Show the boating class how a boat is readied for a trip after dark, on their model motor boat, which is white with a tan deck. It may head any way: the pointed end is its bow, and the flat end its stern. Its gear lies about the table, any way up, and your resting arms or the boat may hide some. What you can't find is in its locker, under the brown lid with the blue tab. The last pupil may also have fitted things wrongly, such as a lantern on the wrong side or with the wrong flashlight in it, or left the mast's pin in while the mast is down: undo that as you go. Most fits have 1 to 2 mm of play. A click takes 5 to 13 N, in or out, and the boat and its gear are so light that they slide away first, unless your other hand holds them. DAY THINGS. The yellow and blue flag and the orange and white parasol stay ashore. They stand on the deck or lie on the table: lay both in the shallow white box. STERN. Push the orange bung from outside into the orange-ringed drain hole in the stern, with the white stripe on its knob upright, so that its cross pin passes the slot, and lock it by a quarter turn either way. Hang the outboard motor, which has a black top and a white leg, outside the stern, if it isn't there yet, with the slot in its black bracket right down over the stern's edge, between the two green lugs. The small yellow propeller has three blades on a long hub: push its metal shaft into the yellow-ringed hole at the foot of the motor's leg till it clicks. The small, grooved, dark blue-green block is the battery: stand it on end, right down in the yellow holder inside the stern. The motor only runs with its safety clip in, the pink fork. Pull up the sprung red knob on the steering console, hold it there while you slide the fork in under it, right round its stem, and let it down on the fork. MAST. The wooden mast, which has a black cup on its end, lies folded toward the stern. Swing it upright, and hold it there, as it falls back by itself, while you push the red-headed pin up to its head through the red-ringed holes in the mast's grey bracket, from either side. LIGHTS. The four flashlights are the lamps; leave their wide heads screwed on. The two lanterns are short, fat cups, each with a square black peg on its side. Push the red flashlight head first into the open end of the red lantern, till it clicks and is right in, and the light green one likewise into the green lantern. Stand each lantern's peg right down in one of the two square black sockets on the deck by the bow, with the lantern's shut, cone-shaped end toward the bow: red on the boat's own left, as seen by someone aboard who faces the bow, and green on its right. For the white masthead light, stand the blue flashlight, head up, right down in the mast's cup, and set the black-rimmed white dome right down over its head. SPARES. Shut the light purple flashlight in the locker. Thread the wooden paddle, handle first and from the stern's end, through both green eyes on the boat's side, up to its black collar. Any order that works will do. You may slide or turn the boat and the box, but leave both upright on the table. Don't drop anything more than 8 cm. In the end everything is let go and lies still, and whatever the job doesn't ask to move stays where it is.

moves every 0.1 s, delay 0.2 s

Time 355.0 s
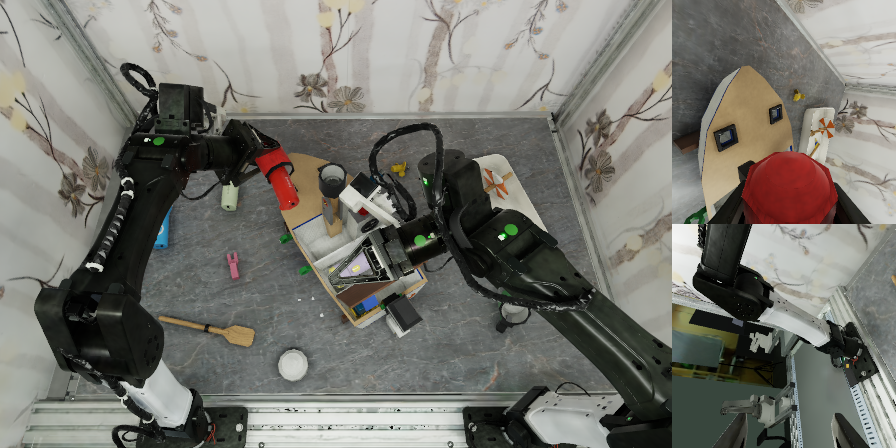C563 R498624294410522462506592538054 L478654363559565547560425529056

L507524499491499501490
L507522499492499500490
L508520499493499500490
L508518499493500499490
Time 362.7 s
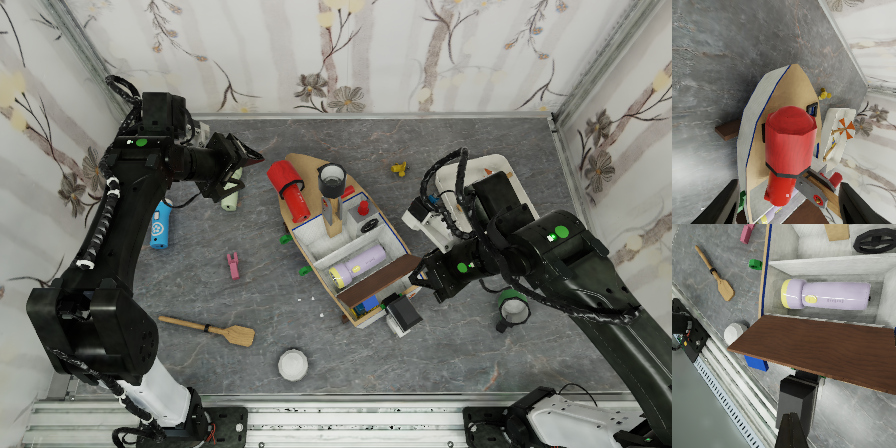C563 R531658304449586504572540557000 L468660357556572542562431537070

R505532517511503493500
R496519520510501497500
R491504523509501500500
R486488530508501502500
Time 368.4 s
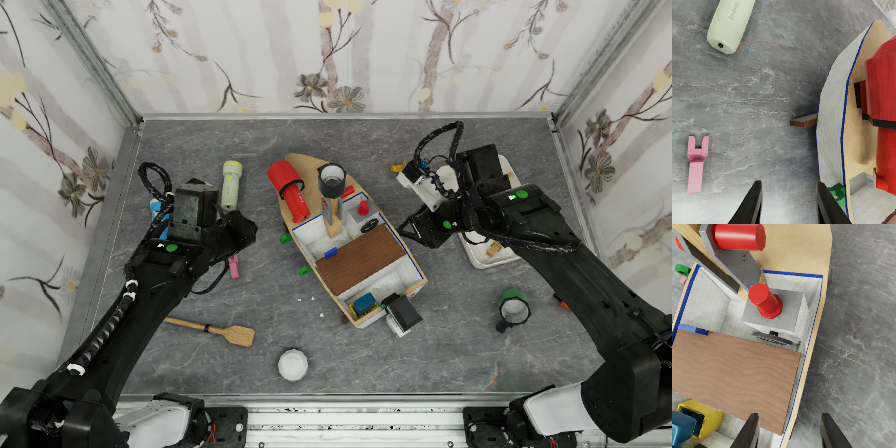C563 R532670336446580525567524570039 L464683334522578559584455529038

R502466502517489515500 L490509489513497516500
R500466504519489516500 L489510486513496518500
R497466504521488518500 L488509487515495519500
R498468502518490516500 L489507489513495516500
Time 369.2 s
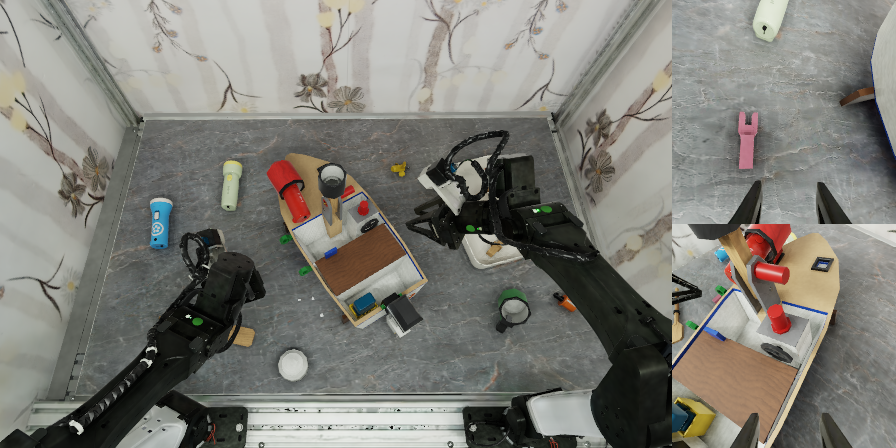C563 R534666337426560529550521584039 L460698320497569573595479524038

R491479509520488516500 L486505488516492517500
R493485507517490514500 L489505488514493514500
R490489509517489515500 L487506496512493512500
R488487509519489515500 L485504506512492509500
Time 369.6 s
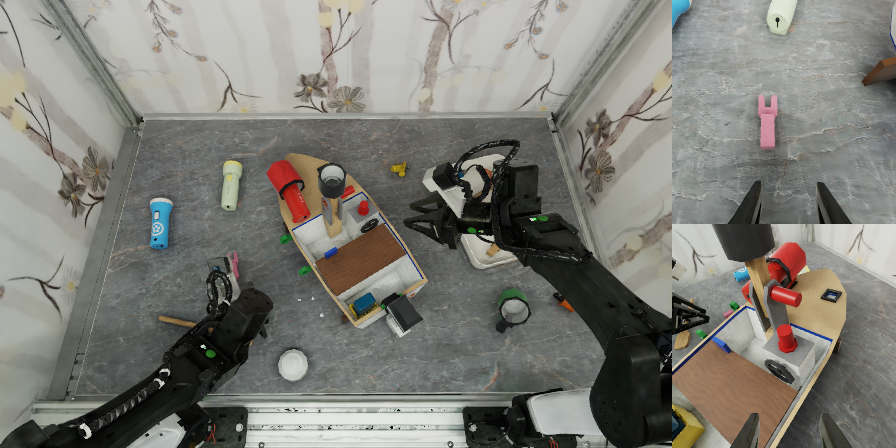C563 R533666338417547529540515590039 L458706312486560579598495521038

R488486509518490514500 L488505507510493507500
R488484507514492512500 L493499506508495504500
R488479506513494510500 L498492507507497501500
R489479505510495508500 L499490507506498501500
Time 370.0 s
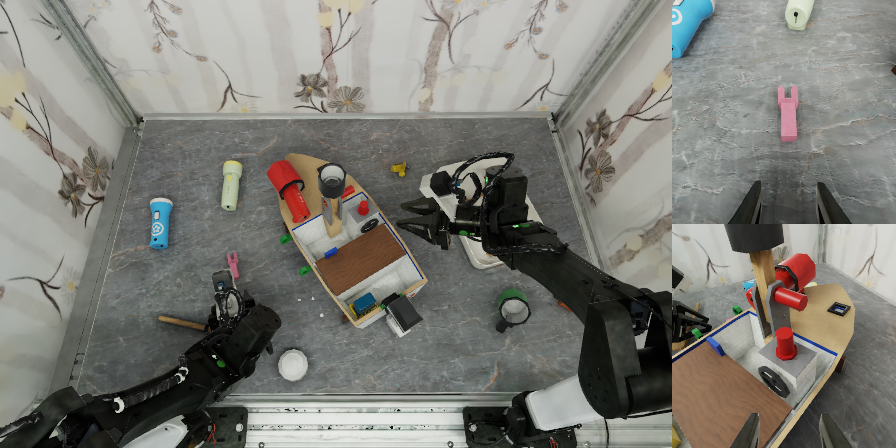C563 R530670340410535527532509594039 L453711312477554581597503526038

R489482502508496507500 L498493504504498502500
R490485502506496506500 L498495502503499502500
R491487501505497505500 L497497501502499503500
R492488502504497505500 L497498500
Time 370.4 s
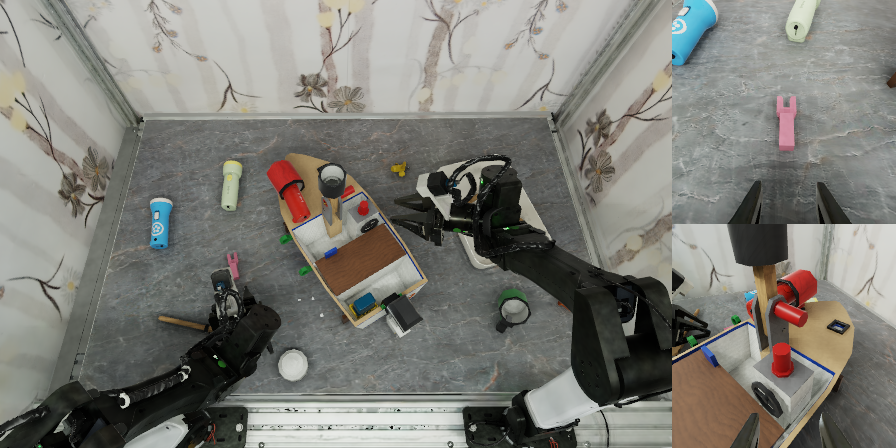C563 R527669341408529527529503596039 L454709314476550583596501527038

R494487501504497505500 L498499500
R496487501503498504500
R498486500503498504500
R499485499502498503500
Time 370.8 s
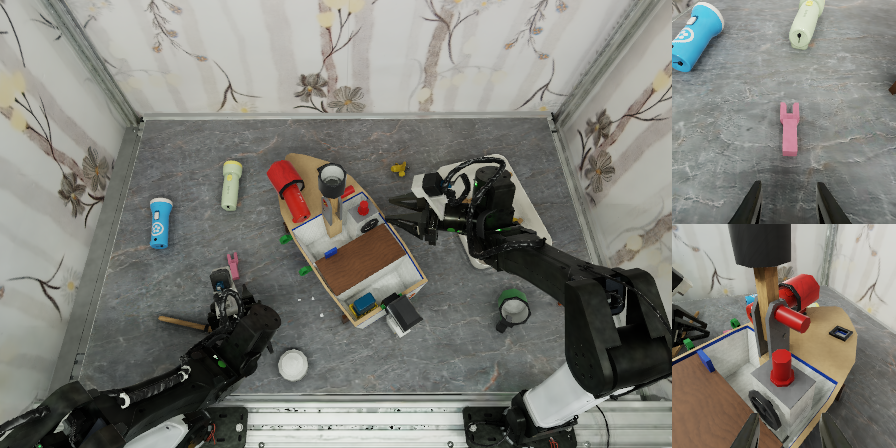C563 R525670342407526526527501596039 L453709314474548584596502528038

R499486498502498503500
R499487498501498503500
R500487498501498503500
R500488498501498502500
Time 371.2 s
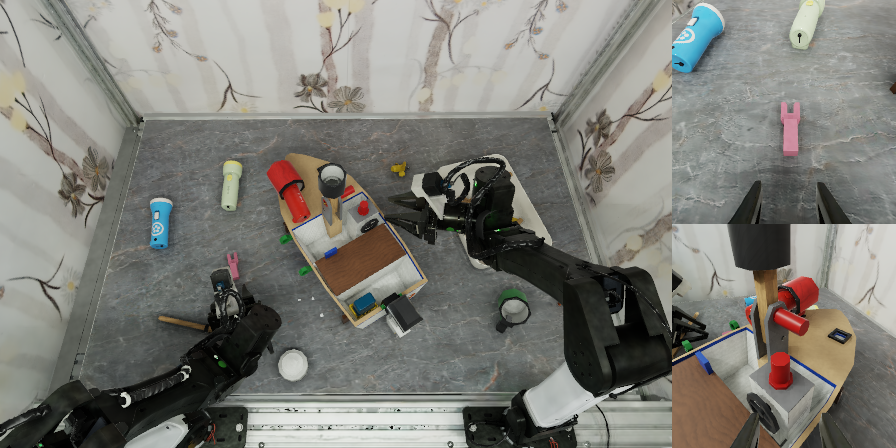C563 R525670342407525526527501596039 L453709314474548584596503528038

R500489499
R501490500
R501491501
R501491502
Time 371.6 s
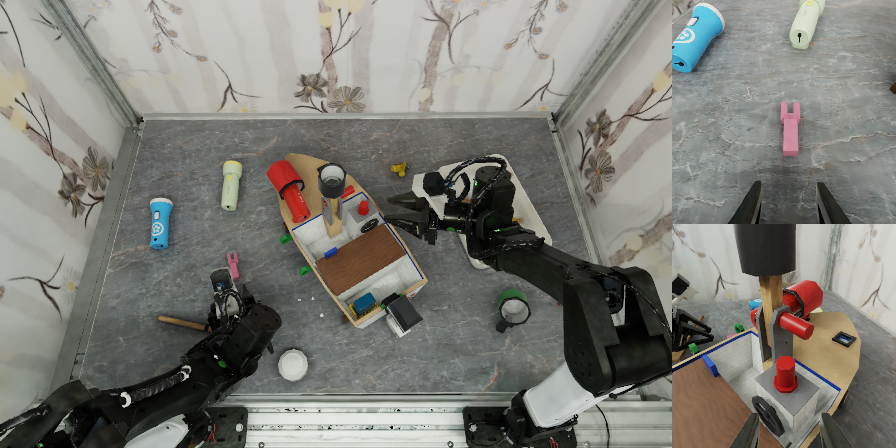C563 R524669342406524524525502597039 L453709314474548584596503528038

R500492502
R500494501
R500498500
hold
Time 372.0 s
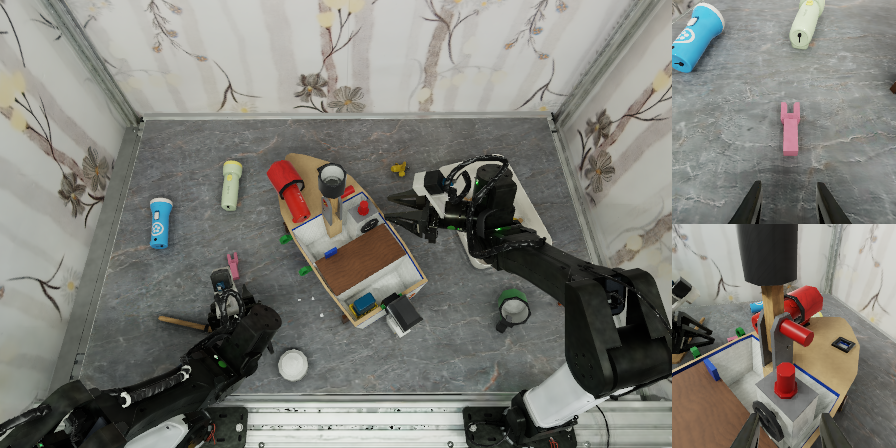C563 R524667342406523524525500597039 L453709314474548584596503528038

R500502500
hold
hold
hold
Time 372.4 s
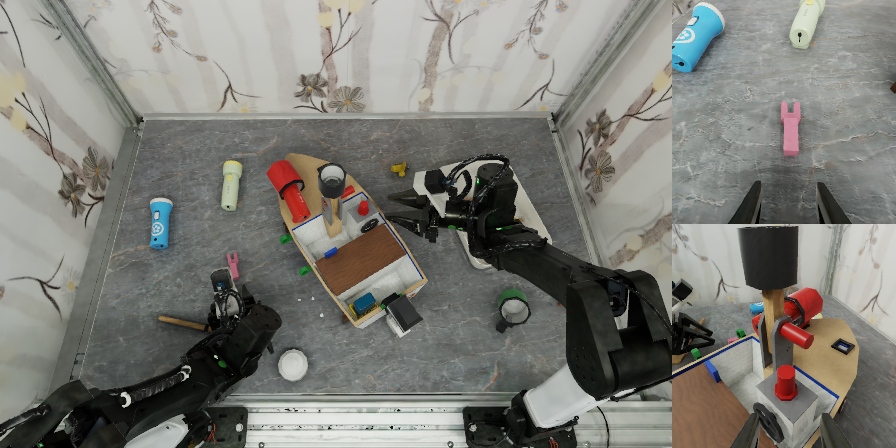C563 R524666341406523524525501597039 L453709314474548584596503528038

hold
L498506509500499499500
L496510516
L496511521
L500506522502500496500
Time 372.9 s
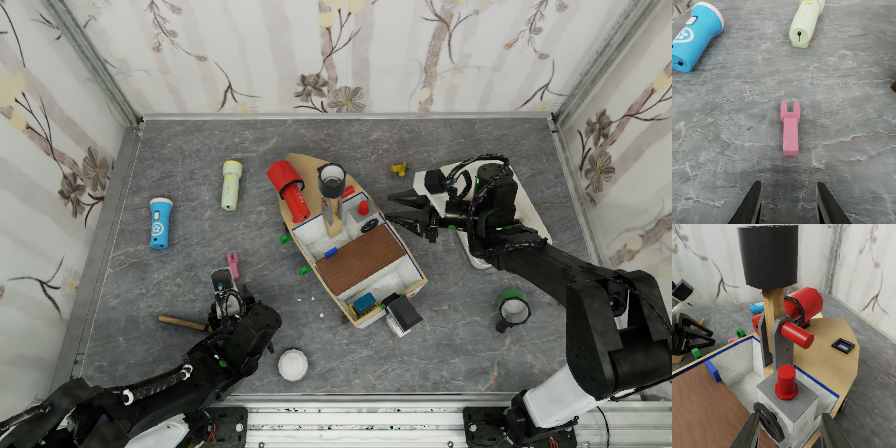C563 R524666341406523524525501597039 L452710314473549583596504528038

L505499522505502494500
L506497520505502495500
L505497519505502495500
L505496518505502496500
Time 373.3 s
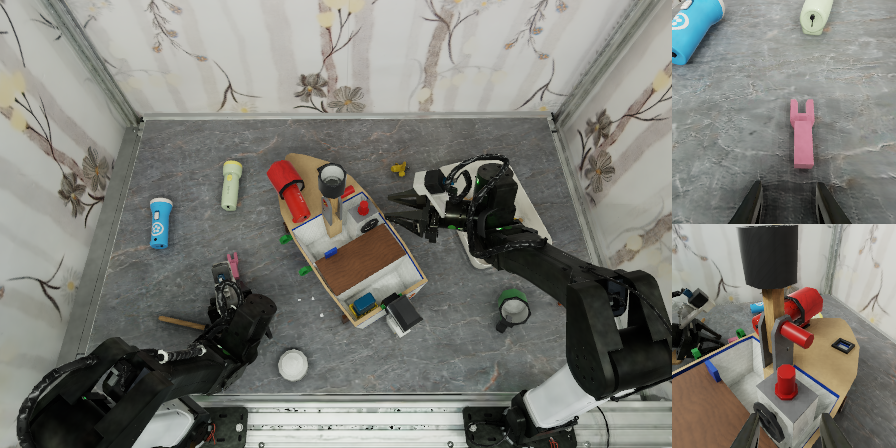C563 R524666342406523524525501597039 L449715318471551581595507530038

L504497516504502496500
L503499515503502497500
L503500513502502497500
L503500509502502497500
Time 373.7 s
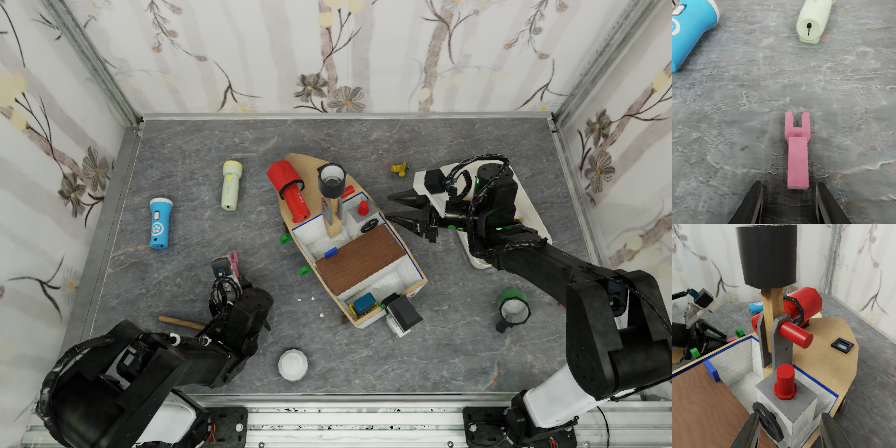C563 R524666342406523524525501597039 L449716322471549582595505530038

L503500506501502497500
L503501503
L502501503
L502501503
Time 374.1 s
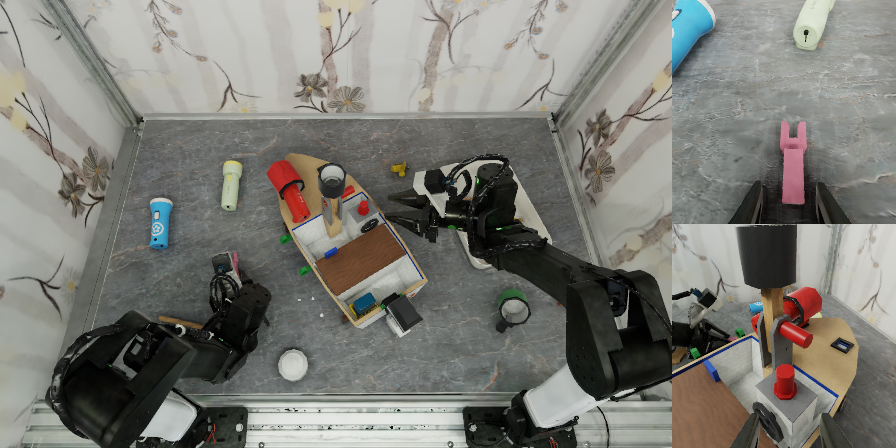C563 R524666342406523524525501597039 L450715324472548583595503530038

L502501502
L502501501
hold
hold
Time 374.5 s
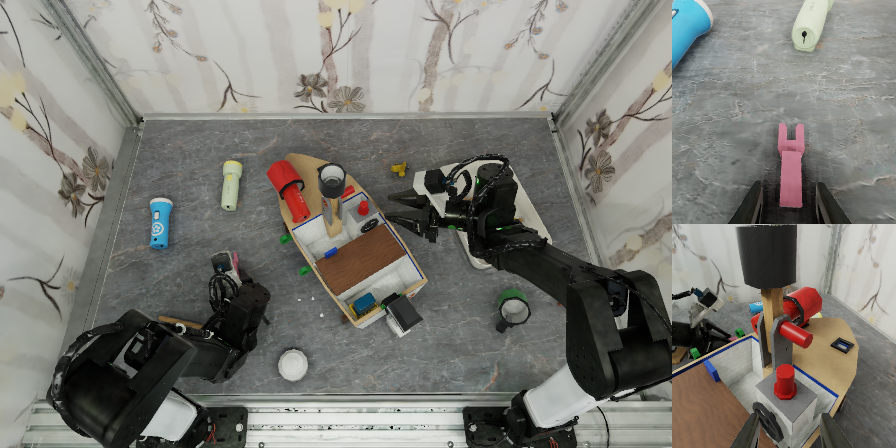C563 R524666342406523524525501597039 L450715325473548584596502529038

hold
hold
L499501500499500500462
L499500500500500500462
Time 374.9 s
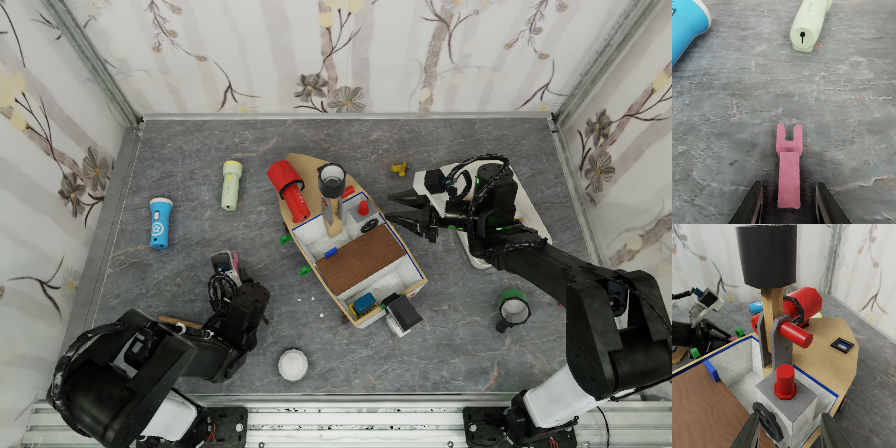C563 R524666342406523524525501597039 L450715325474548584596501529038

L500501499499500500483
L500501499499500501486
L500501499499500501486
L500501499499500501486
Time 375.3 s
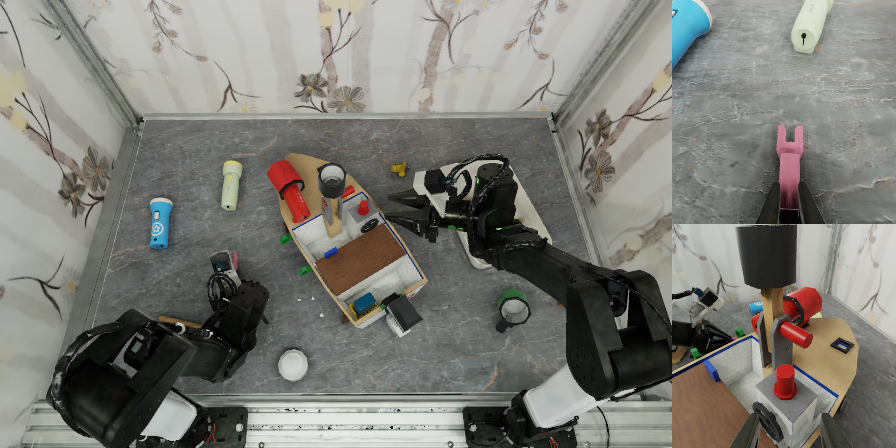C563 R524666342406523524525501597039 L450715325474548584596501529014

hold
hold
hold
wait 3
L500501499
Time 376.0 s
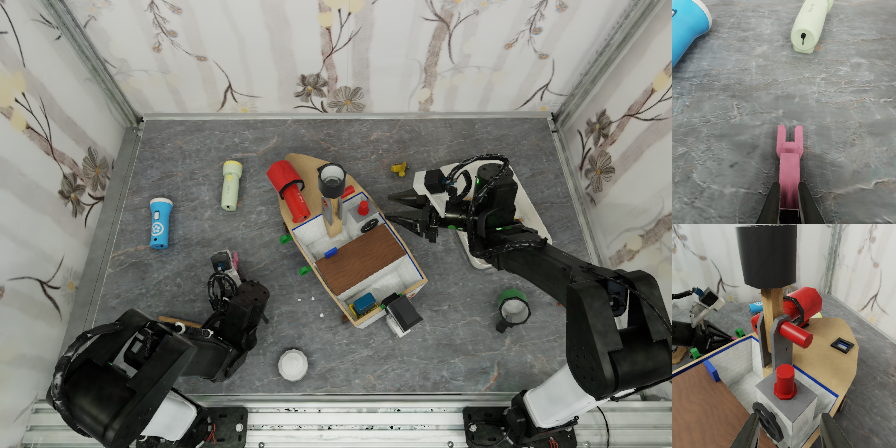C563 R524666342406523524525501597039 L450715325474548584596501529014

L500501499
L499501499
L499501499
L499501499
L500501498
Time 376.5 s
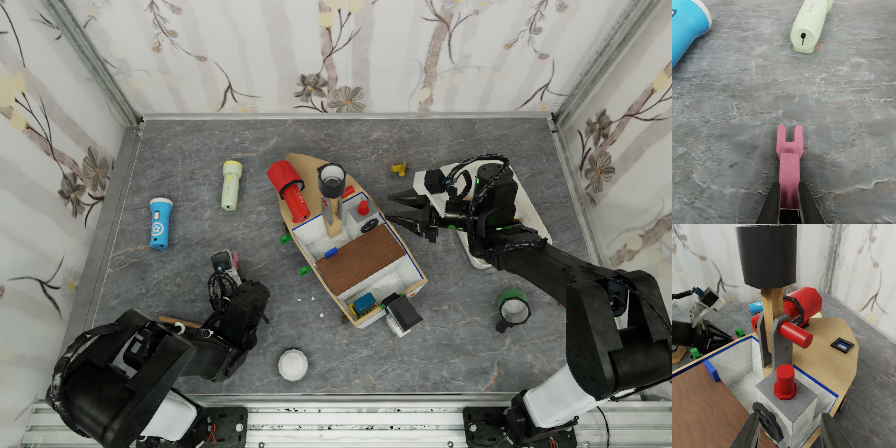C563 R524666342406523524525501597039 L450715325473548584596502529014

L499501498
L501487498
L502473497500501500490
L510458493500504500490
L518448492503506499490
L526447488501509499490
L529450483500511501490
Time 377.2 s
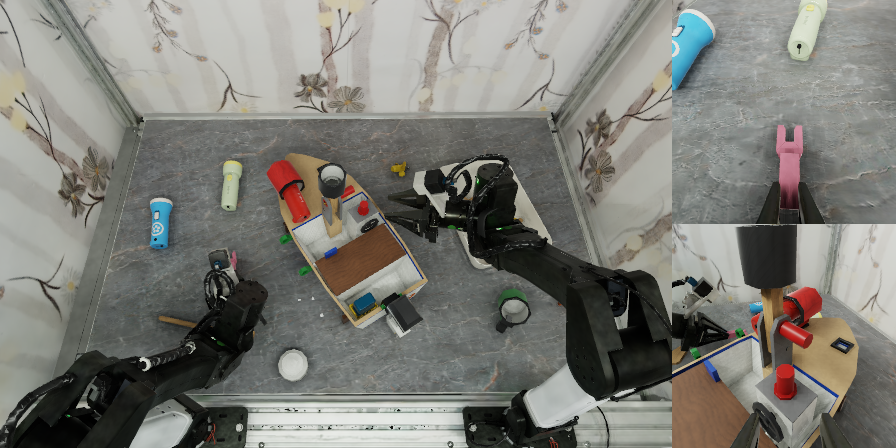C563 R524666342406523524525501597039 L452707323477549584597502526014

L532453482499512502490
L536453483500513502490
L539454488501514501490
L543454493502515500490
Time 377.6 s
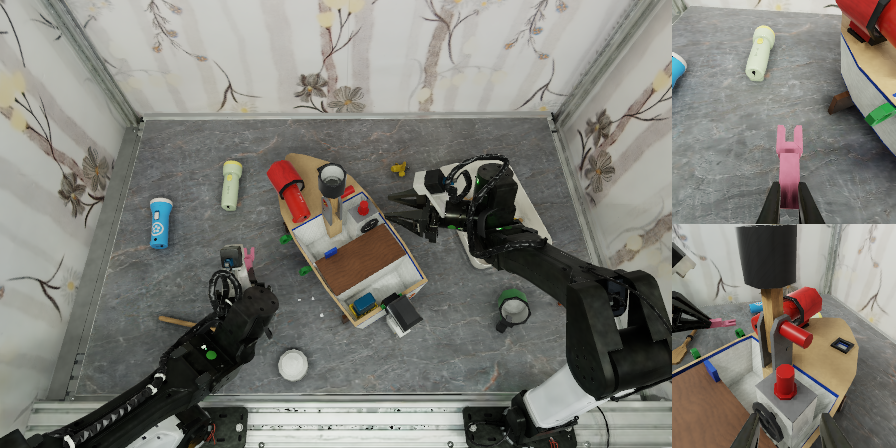C563 R524666342406523524525501597039 L464691317492549587600501508014

L543461500504515499490
L546467505504515498490
L543475508504515498490
L546478513505516497490
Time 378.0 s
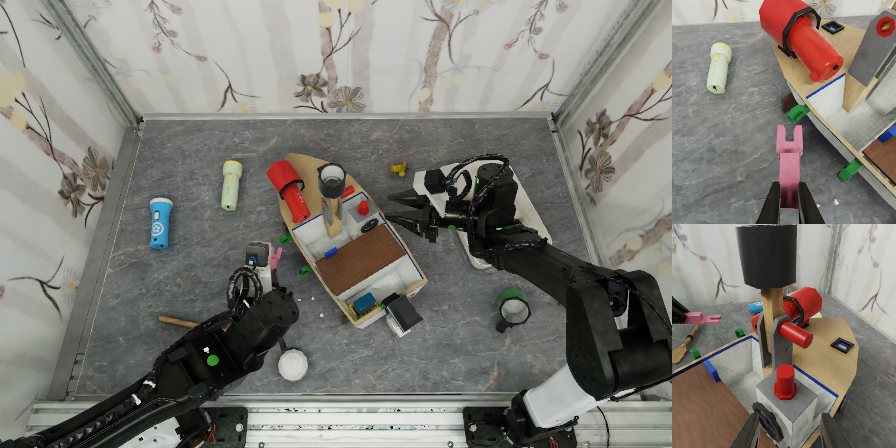C563 R524666342406523524525501597039 L477681313507551586600503491014

L550478518506516495490
L551478521507516493490
L553479525508516491490
L550479526509515490490
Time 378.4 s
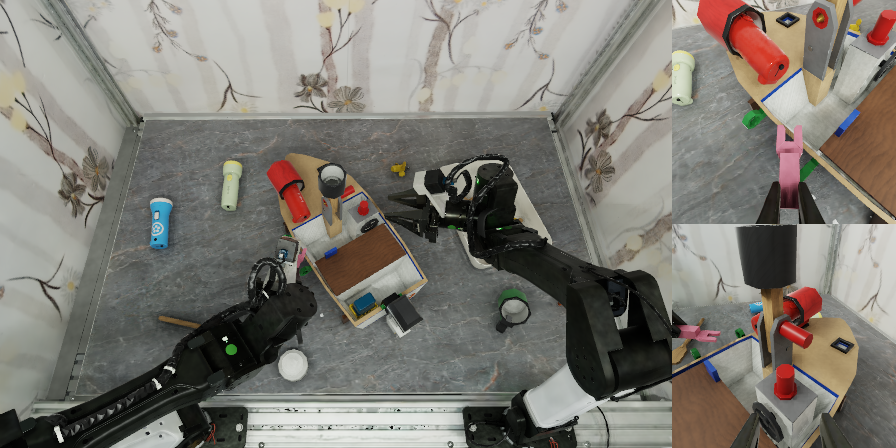C563 R524666342406523524525501597039 L487682313517556581597507475014

L547479527510513489490
L542476525510511489490
L541472523510511487490
L538470522510509487490
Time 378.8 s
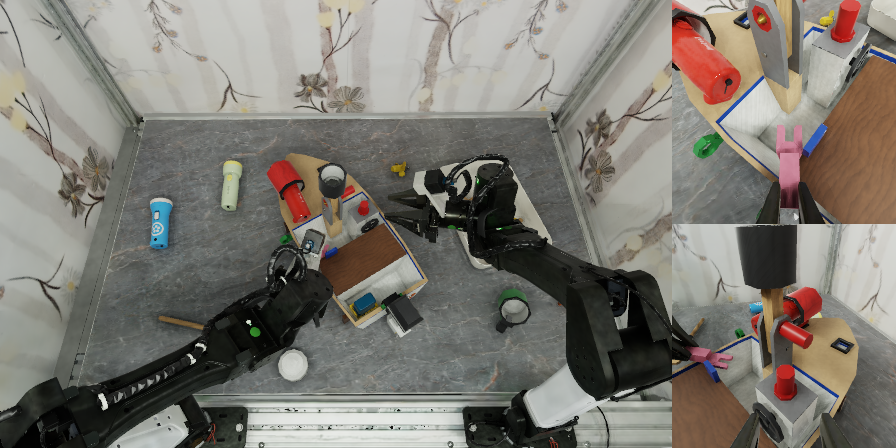C563 R524666342406523524525501597039 L495686317524558578593509465014

L537469521510509486490
L536469520510508487490
L534468519510507486490
L533468519510507487490
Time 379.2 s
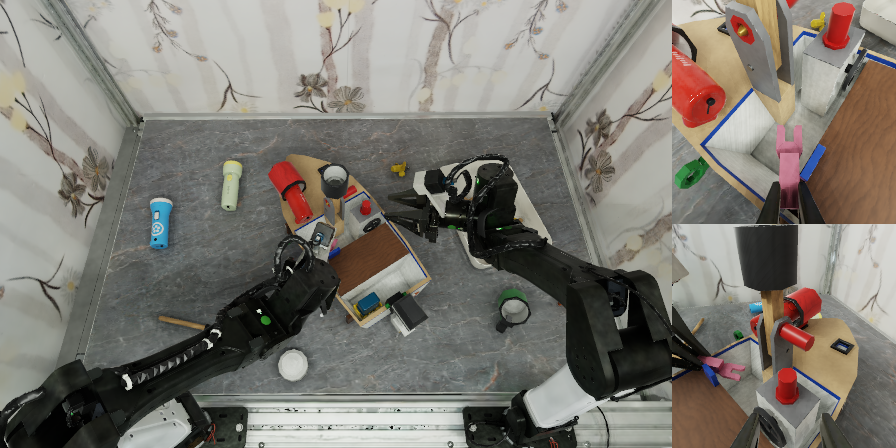C563 R524666342406523524525501597039 L499688321527558577592509461014

L531468520510506487490
L530469520510505487490
L527469518510504487490
L523469517510503488490
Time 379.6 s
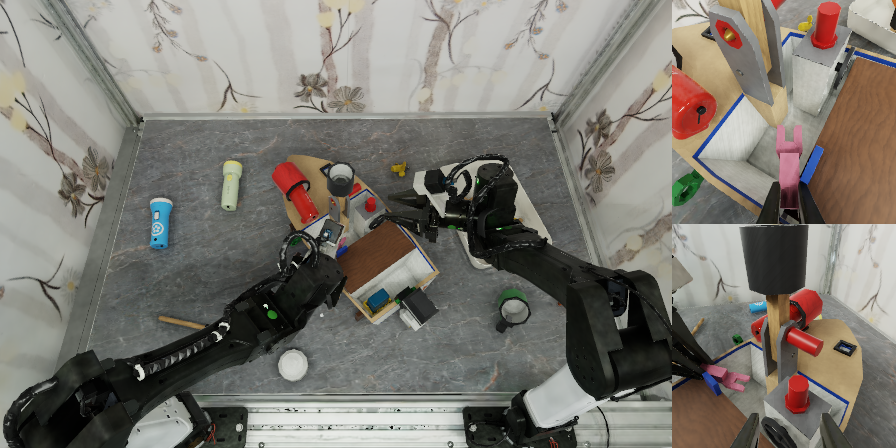C563 R524666342406523524525501597039 L503688322531558575590507457014

L521469515510502489490
L520469515510502489490
L519469515510502489490
L519469515510502489490
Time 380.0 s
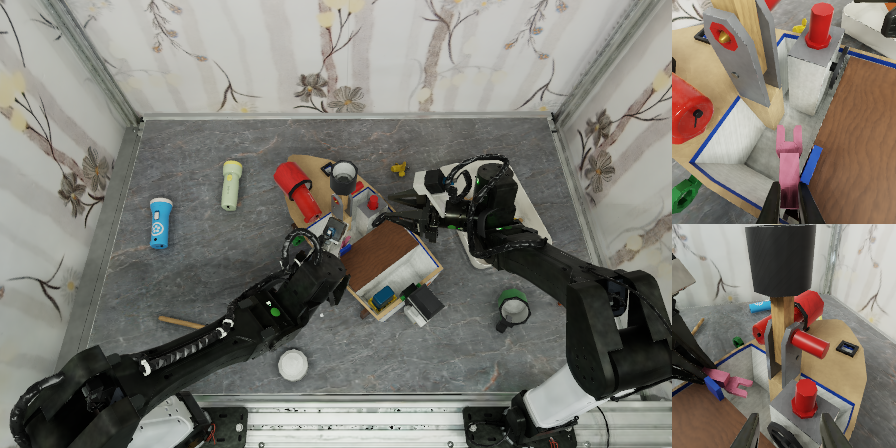C563 R524666342406523524525501597039 L504688323533557575589506456014

L518470514510502489490
L515471513510501489490
L512473512509500490490
L509477510508499492490
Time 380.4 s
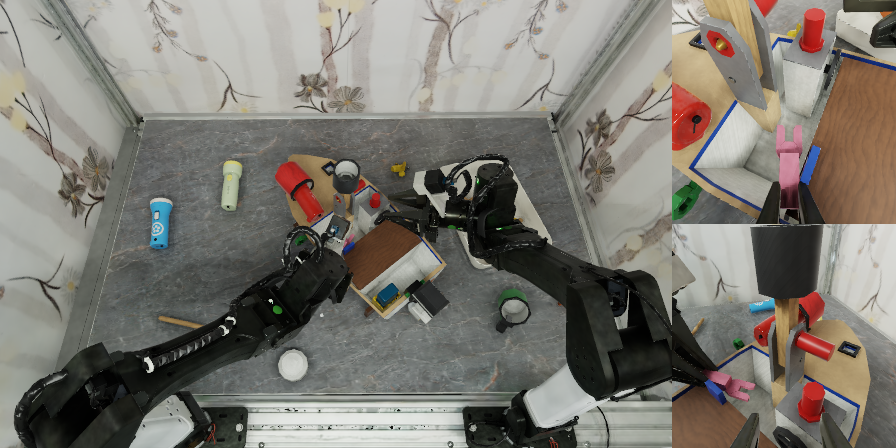C563 R524666342406523524525501597039 L507687324535556575589506454014

L505486505505499495490
L501497500
L496506497
L495508497498499502490
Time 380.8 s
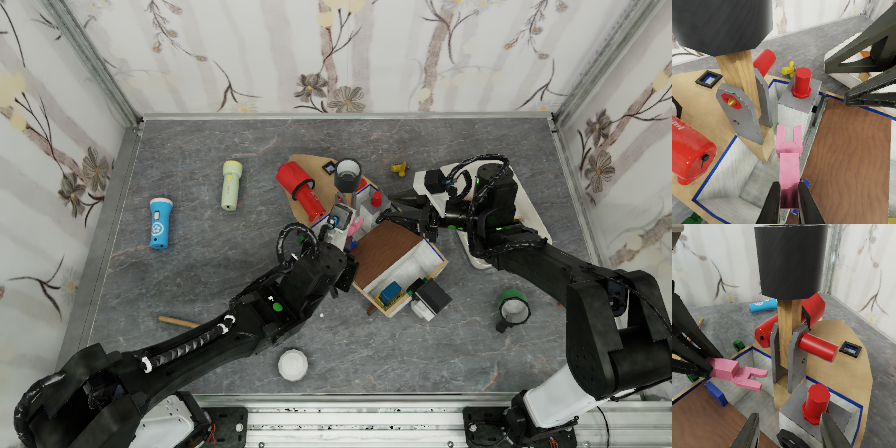C563 R524666342406523524525501597039 L511678328541545579589501454014

L495509497497499502490
L495509497497500502490
L495509496497500502490
L496508496498500502490
L497506497
L499502498
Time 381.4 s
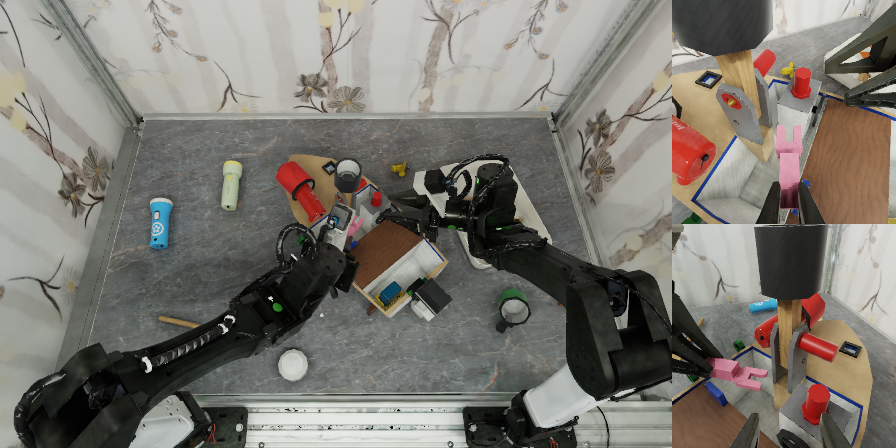C563 R524666342406523524525501597039 L510679328540546579589501454014

L499499500
hold
hold
hold
hold
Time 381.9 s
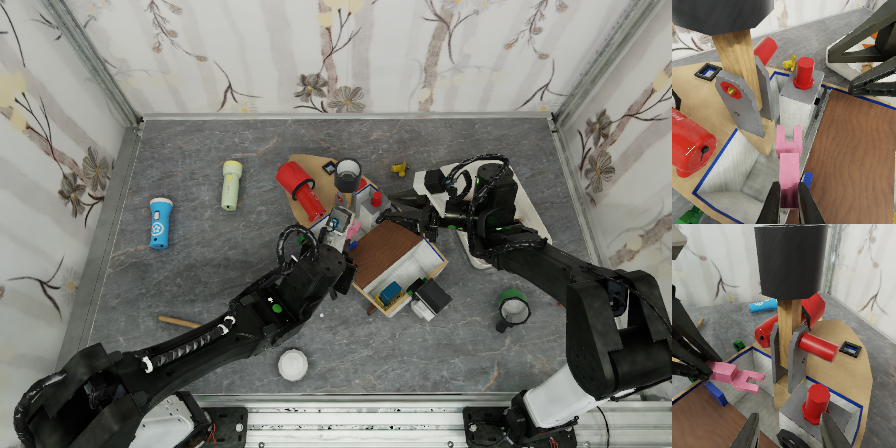C563 R524666342406523524525501597039 L510681327540547579589501454014

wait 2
R499504510500494500500
R498506517500490500500
R497508522499487500500
R500509515498488500500
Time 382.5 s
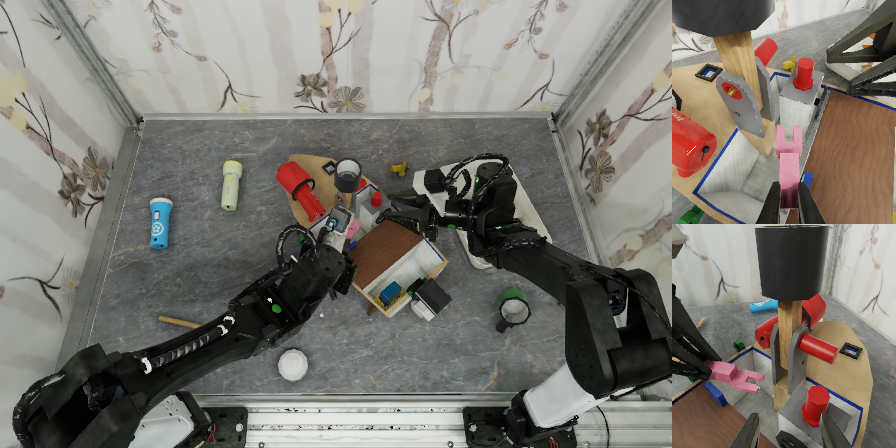C563 R524666343405523522523500597039 L510680327540547579589501454014

R497509504497491500500
R493508497496494500500
R490507496496496500500
R490505499497497500500
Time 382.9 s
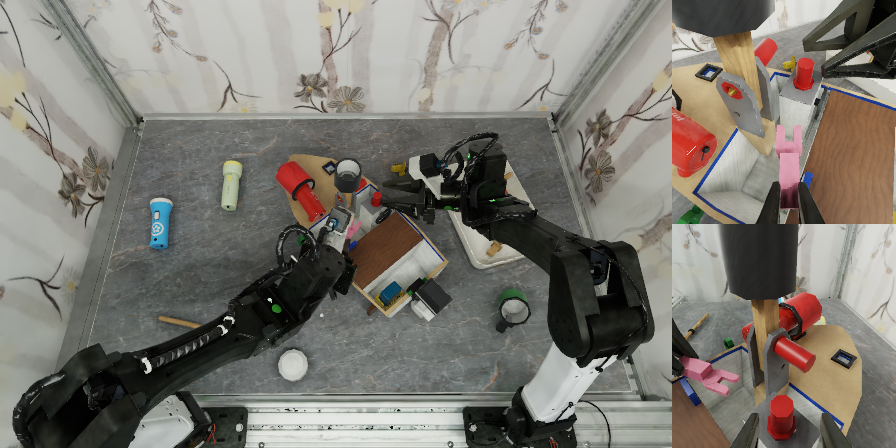C563 R523668349404523515514498599039 L510680327540547579589501454014

R488504500497497500500
R488503501
R489503502
R492503502
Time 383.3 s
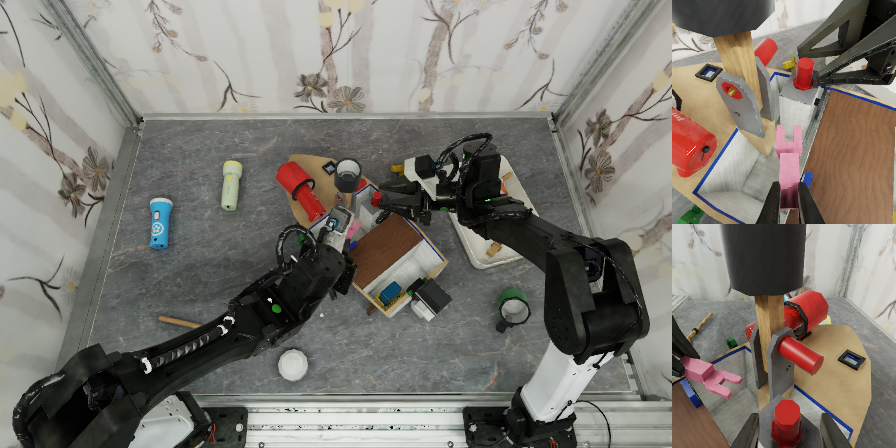C563 R521669348403523512512499599039 L510680327540547579589501454014

R495503503
R497502503
R497502504
R497502504
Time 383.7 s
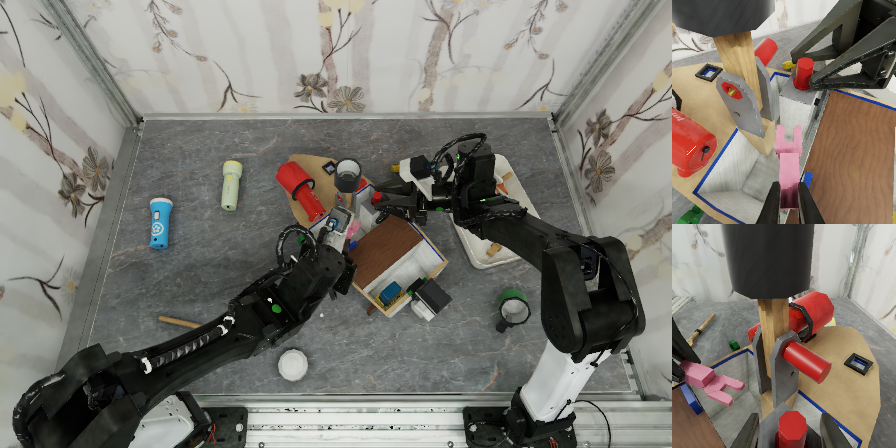C563 R519669348403523511511500599039 L510680327540547579589501454014

R497502503
R498502503
R499501501
hold
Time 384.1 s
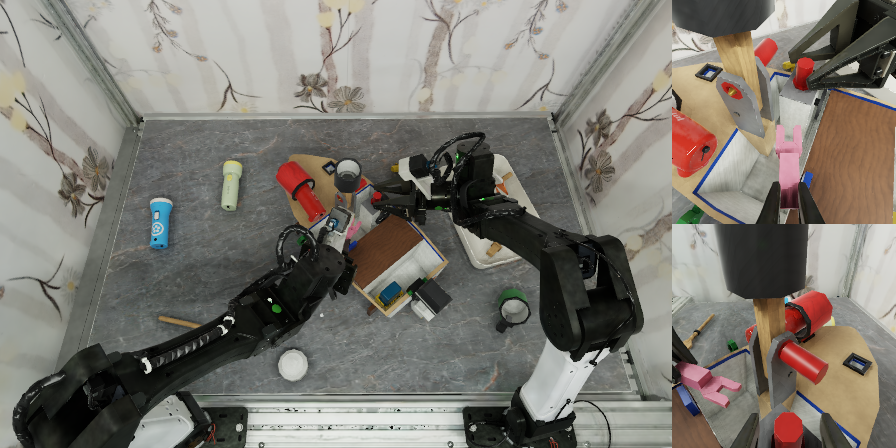C563 R519669349403523511511501599039 L510680327540547579589501454014

hold
R500500500500500500460
R500500500500500500460
R500500500500500500482
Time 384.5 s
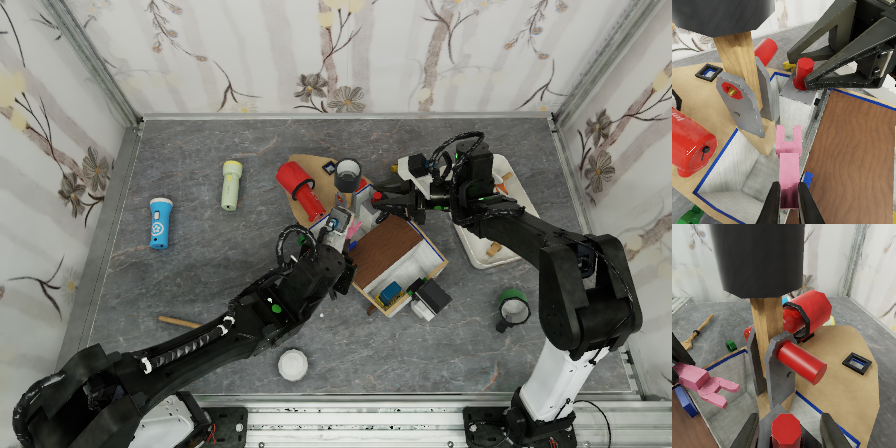C563 R519669349403523510511501599028 L510680327540547579589501454014

R500500501500501500483
R500500501501501500483
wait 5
R500499500 L510499504500496500490
R500498500 L517499508500494500490
